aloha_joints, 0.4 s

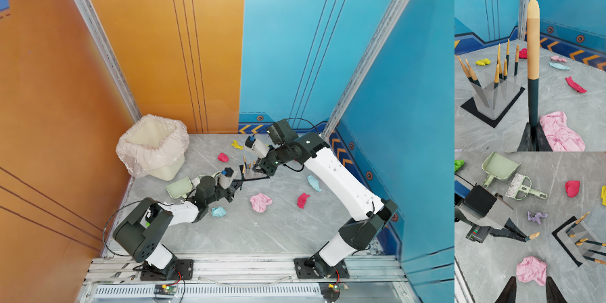R joints 34 95 107 -72 -15 -22, 299 -51 280, 27 48 -83, 87 -50 -1, 30. L joints -36 89 31 46 22 -4, 307 7 148, 51 -83 -20, -82 -55 15, 6. Camera -121 64 867, 65 0 -76, -1 -100 -1
[-0.621, 1.558, 0.544, 0.801, 0.393, -0.072, 0.06, 0.588, 1.649, 1.865, -1.248, -0.254, -0.380, 0.32]

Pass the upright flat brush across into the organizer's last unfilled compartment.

[-0.610, 1.561, 0.586, 0.927, 0.428, -0.011, 0.00, 0.588, 1.649, 1.867, -1.254, -0.254, -0.382, 0.33]
